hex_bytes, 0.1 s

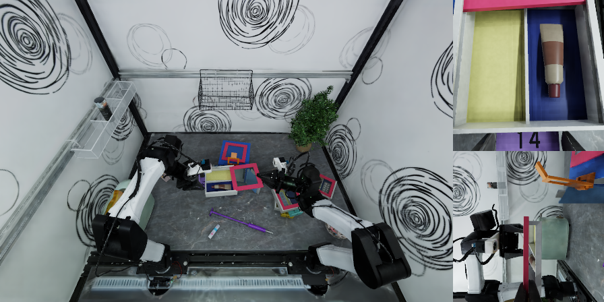R 141 650 406, -95 3 30, 3 100 -1, 4. L -99 661 384, 58 82 4, 9 -1 -100, 56. Camera 888, 0 77 64, 100 -1 0

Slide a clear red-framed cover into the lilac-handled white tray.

7DC7FF84880E81A806FFF800800800800800800908
